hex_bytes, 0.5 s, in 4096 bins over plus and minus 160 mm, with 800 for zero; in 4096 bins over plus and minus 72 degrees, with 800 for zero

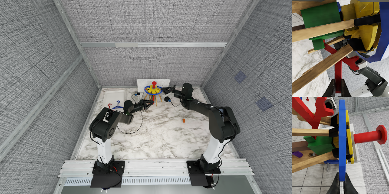R 132 556 543, -86 8 50, 1 -99 17, 7. L 49 597 445, 94 -11 33, -2 -97 -25, 10. Camera 796, 0 77 64, 100 0 0

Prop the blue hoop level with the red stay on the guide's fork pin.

81B7D47EB7BB7FD780FFF800805801800800800FFF
